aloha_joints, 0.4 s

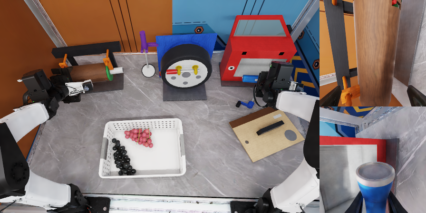R joints -7 107 60 11 9 89, 494 -399 85, 76 -26 -59, -60 5 -80, 37. L joints 18 94 52 11 19 95, 460 393 143, 87 -6 -48, -49 -7 -87, 98. Camera -5 -11 720, 50 7 -86, 3 -100 -6
[0.308, 1.641, 0.909, 0.199, 0.326, 1.652, 1.00, -0.129, 1.860, 1.048, 0.187, 0.159, 1.546, 0.38]

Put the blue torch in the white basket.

[0.308, 1.641, 0.909, 0.199, 0.326, 1.652, 1.00, 0.038, 1.755, 1.056, -0.085, 0.057, 1.120, 0.00]
